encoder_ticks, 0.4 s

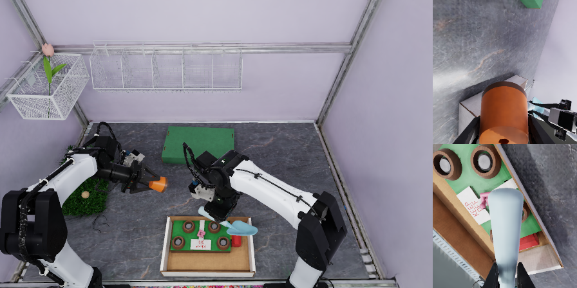R joints 46 97 85 -79 -9 -10, 192 -68 134, -13 11 -99, 81 -56 -17, 19. L joints -2 96 69 -53 54 -19, 318 154 142, 7 -81 -58, 17 -56 81, 46. Camera -128 -54 864, 65 -1 -76, -1 -100 0
2567,3157,3018,1151,1945,1929,19,2027,3140,2836,1442,2662,1836,46

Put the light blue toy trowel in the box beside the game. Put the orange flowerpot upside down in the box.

2653,3199,3017,1167,1845,1841,8,1944,3147,2701,1868,2819,1587,36
